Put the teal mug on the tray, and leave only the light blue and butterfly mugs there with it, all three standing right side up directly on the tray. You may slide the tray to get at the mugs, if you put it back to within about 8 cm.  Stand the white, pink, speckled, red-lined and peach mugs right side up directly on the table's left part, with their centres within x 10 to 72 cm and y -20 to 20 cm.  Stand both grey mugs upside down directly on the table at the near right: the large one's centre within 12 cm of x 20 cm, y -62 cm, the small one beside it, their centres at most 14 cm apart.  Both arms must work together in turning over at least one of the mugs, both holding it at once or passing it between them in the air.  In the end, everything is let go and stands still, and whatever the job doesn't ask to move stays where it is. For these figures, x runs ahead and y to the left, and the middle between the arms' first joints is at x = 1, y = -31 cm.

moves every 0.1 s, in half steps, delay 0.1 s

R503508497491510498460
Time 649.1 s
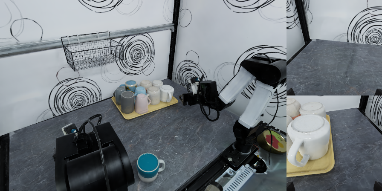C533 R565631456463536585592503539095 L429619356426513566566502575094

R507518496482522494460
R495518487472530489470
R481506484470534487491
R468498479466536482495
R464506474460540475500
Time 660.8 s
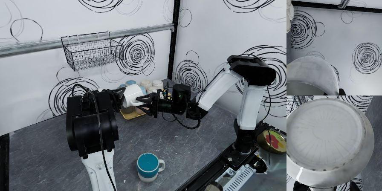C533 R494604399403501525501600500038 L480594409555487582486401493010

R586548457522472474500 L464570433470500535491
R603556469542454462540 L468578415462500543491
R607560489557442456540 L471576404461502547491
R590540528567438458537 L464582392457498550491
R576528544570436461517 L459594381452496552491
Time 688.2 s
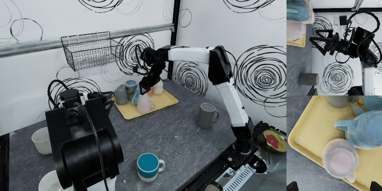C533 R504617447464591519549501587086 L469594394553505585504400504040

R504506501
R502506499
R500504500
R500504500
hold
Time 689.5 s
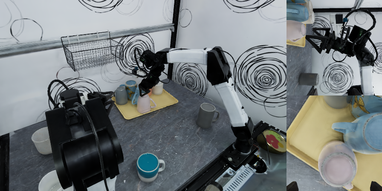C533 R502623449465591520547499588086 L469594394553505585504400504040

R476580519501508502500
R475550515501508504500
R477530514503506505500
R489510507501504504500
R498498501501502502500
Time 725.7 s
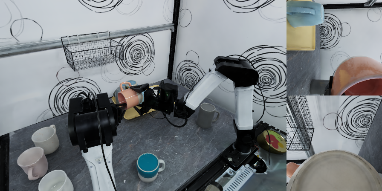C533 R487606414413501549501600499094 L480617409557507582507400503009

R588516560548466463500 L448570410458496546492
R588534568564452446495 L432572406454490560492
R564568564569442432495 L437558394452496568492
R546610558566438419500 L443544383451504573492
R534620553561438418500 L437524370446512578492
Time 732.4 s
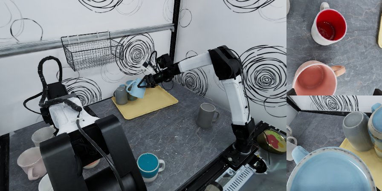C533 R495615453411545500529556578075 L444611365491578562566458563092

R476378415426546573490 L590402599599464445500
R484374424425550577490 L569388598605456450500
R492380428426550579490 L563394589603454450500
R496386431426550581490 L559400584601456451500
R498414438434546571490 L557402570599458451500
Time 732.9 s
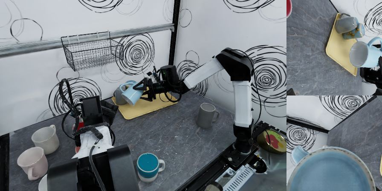C533 R490610429403523508524592530075 L466609380497544590532416543094

R501440448442542563490 L554406558597460450500
R506448467463532549490 L549418545583466456500
R508452483479526537490 L543426536575470462500
R510448506495518528490 L529430532557478475500
R510446516506512523490 L522438527543486483500
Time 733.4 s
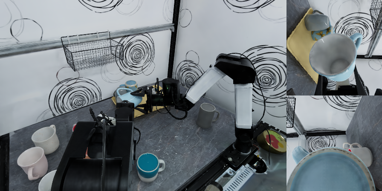C533 R487611413402511516510599496075 L482609390490514599503401514094

R512448522509510520490 L508444514530494494500
R511450520509510520490 L502450506519498501500
R511450518509510520490 L501454504516500504500
R511450518509510520490 L501458504514500505500
R511450518509510520490 L501456504516500504500
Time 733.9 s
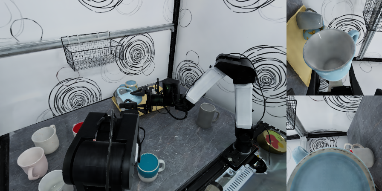C533 R487610414402510517509599495075 L485609392487507599499400507094

R511450518509510520490 L501456504516500504500
R510452514509508518490 L501458504514500505500
R509458512508506516490 L501458504514500505500
R508464508508504514490 L501462504513500503500
R508468506507504511490 L501464504511500503500
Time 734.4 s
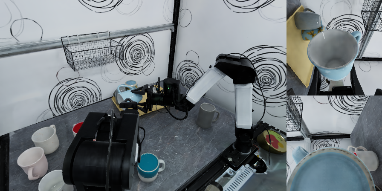C533 R487608415402506520505600497075 L485607392487506599500400506094

R505474503504502509490 L501470504509500502500
R502482499 L501478502506500500500
R499490498 L500490500
hold
R499504498 L500506500
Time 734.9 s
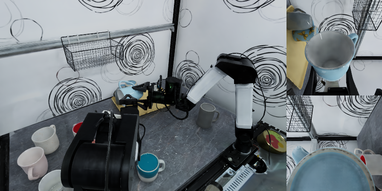C533 R488604416402500521500600500075 L485603393487500599501400500094

R499504498 L500506500
R500504500 L500506500
R499504498 L500506500
R499506498 L500506500
R500506500 L500506500
R500504500 L500506500
R499504498 L500504500
R500504500 L500504500
R500504500 L503498520502504499500
R500504500 L504492538506506498500
R500504500 L500512572498506501500
L498536594490506501500
L490536598487504499500
L484534589487502499500
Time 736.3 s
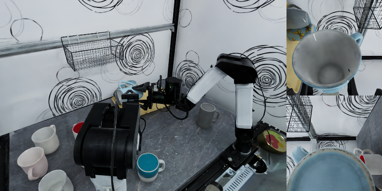C533 R488604416402500521500600499075 L486603404489500599501400500094

L485522568492502500500
L487518555494502500500
L489514528496498499500
L488506509500496500500
L487508499
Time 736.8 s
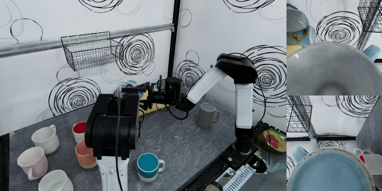C533 R488604416402501521500600499075 L484603416489500599501400500094

L489508499
L491508498498498501460
L489508499498498501460
R500506500 L491504498500498500460
R498508501 L492504500500498500460
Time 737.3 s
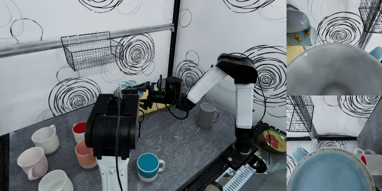C533 R488603416402499521499600500075 L484604416488501599501400501080

R498508501 L494504500500498500460
R498508501499500498520 L494504500
R500508500499500498520 L494504500
R500506500499500498518 L494504500
R498514501498500494500 L498494499
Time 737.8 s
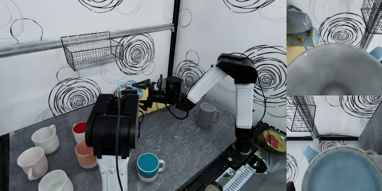C533 R488602416402498521498600501094 L483605416488502599501400502080

R498514501 L499492498
R498514501 L499492498
R512510499501494496500 L499492498
R526508495504486499500 L499492498
R555532514513480486500 L495480489506506509490
R580554529520474474500 L491466480509512518490
R590546559545466466500 L504488499497522542490
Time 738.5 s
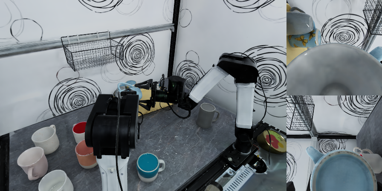C533 R493604419402500518501600504094 L482608415487504599503400505080

R590540576566456460500 L526500522489530561490
R584550592573450456500 L561500544486542580490
R575560598571448457500 L585506558484548591490
R566568596565450456500 L596518574482550596490
R562586593554454455500 L600530581478550597490
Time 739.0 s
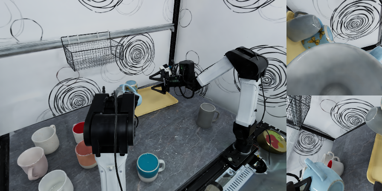C533 R511603446401513508516586549094 L483613419499513599541410513080

R557594584546456455500 L609536592476550597490
R556588579543458458500 L610536597474548600490
R559590578544462453500 L598534597472544600490
R566596578544466447500 L582534594471540603490
R570592571547464444500 L571526589472540600490
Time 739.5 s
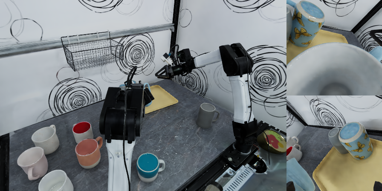C533 R521607475406534504521549585094 L500621439512533594586450506080

R570590564549462444500 L560520586472540598490
R565582551545464449500 L551508578480534582490
R558576541537468453500 L545498569487530568490
R542568520518478466500 L535512549499520544490
R527558509504486476500 L528524536508512525490
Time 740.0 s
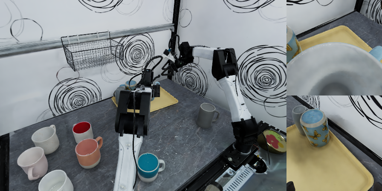C533 R531610496416554511513499599094 L509623459511546588599497489080

R509550487489492488500 L524538514506508507490
R496540478481494497500 L525532510507506494490
R495542472475498498500 L525516508508506492490
R495542472473498499500 L525504508511506493490
R497542474473498499500 L527500507511504493490
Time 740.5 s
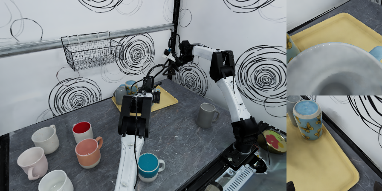C533 R533610499418556513508489599094 L510635460510550586599504487080

R500542475475498498500 L528504505509506494490
R497542474475498498500 L526490504507504494490
R497542474475498498500 L524474506507504494490
R498540476475498498500 L524466506507504494516
R499536480477498500500 L524464506507504494516
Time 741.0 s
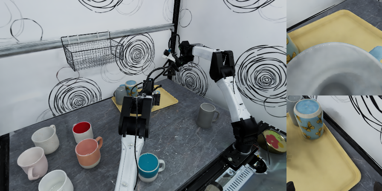C533 R533611498419557511508492599094 L510638460510549586599503487080

R498522484484500500500 L524466506507504494514
R497502490492500502500 L525474502503504495500
R499488496 L522480498499504496500
R499488498 L522484496498504494500
R479474497505498513500 L519478487501504496500
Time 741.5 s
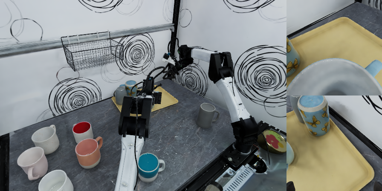C533 R533616496419558505508502600094 L510635462510545589599503487094

R456460497510496522500 L516478475503504495500
R434464484513492534500 L509452446504504493500
R414456471519486541500 L503422423505502488500
R409456460519484542500 L495396394509502471460
R411456459521484540500 L487378379516500457460
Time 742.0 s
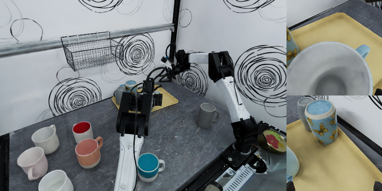C533 R525621491413548500504507600094 L511632452513547587599499486085

R434468468516490529500 L469386365516496434464
R454476475511494518500 L455400361516492417485
R481472499515500509500 L430414367513486406492
R498470515518504504500 L422422374511484398500
R503468518517504502500 L427422385510484394500
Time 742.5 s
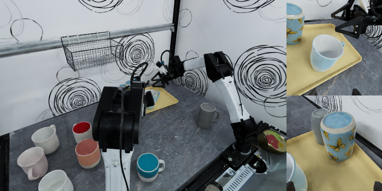C533 R515624484408538495498508600094 L503613424524533591591459491041

R504470515517504502500 L432424390512486394500
R501470512517504502500 L435428395510486394500
R501470512516504500500 L434436399510486394500
R501470512515504500500 L437444409508486395500
R503470512515504500500 L439450417508484395500
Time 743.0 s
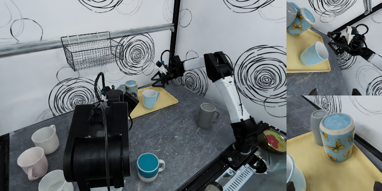C533 R514624484408538495498507600094 L487600403524511597549413498041

R503472512515504500500 L437462432509480407500
R500478508513502501500 L433472443507474417500
R502490506508502500500 L448486460505478441500
R501506504 L461498471501484463500
R502512501 L482514486495494483500
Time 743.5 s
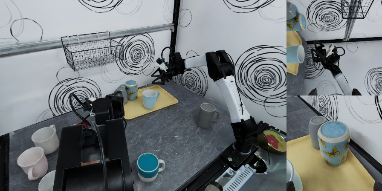C533 R514619485407537499499500600094 L476590391512495599500400495041

R500510500 L497530495490500494500
R500508500 L501534498489500499500
R500506500 L499534498489500499500
R500506500 L497532497489500499500
R500506500 L497534497489500499500
R500506500 L497532497489500499500
R500506500 L497532497491500498500
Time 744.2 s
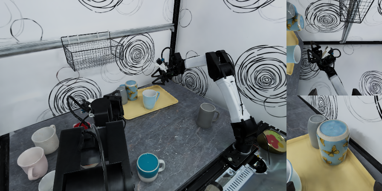C533 R515619485407538499499500600094 L475590391512494599498400495041

R500506500 L499530496492500500500
R500506500 L499526496492500500500
R500506500 L498522499
R500506500 L498514501
R500506500 L498508501
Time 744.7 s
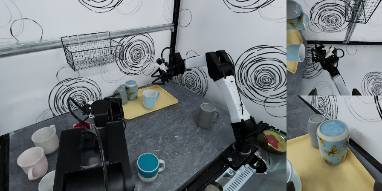C533 R515619485407538499499500600094 L475593391512498599497400498041

R500506500 L500506500
R500504500
R499506498
R500504500
R500504500
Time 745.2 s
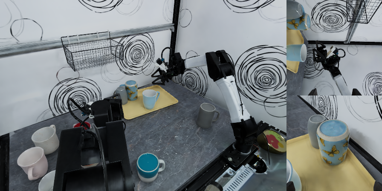C533 R515619485407538499499500600094 L475594391512499599498400499041

R482510511500504500500
R467516523502508499500
R439530528500510500500
R415536530502508499500
R396538521502506501500
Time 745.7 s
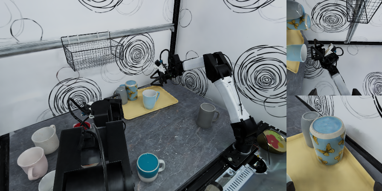C533 R511624488408538501502501600094 L475594391512499599498400499041

R391536516502506501500
R398532506502506501500
R405524502503506503500
R424520493498506499500
R439518489493506496500
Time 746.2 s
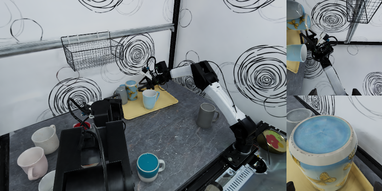C533 R492635487408539500501502600094 L475594391512499599498400499041

R448508491493506496500
R453502494493506496500
R456498497497504497500
R458496497499502498500
R470488497503498503500
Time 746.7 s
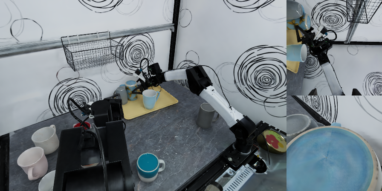C533 R482637486409540500501504600094 L475594391512499599498400499041

R485480498508496506500
R494482500505498505500
R494482502505498505500
R494482500505498505500
R494482500505498505500
R494482500505498505460
R494482500505498505460
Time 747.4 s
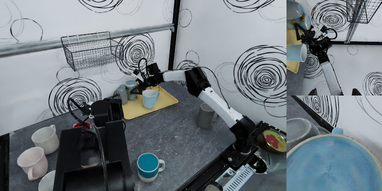C533 R480637485408540499500503600089 L475594391512499599498400499041

R494482502505498505460
R494482502505498505460
R494484502505498505460
R497450497502498506490
R498418492497498505490
R517394485489498505490
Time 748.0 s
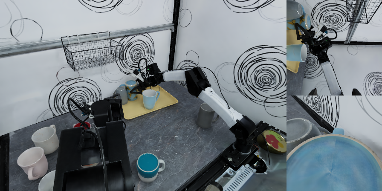C533 R480637485408540499500503600085 L475594391512499599498400499041

R536372478483498506490
R555328473482500511490
R572284473485502514490
R575244480489504521490
R575228480491506527490
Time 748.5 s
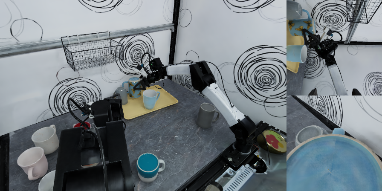C533 R487625482410543496503515599085 L475594391512499599498400499041

R567228462485512537490
R560244443477518545490
R541296419462530551490
R522328410454540560490
R505374393442546565490
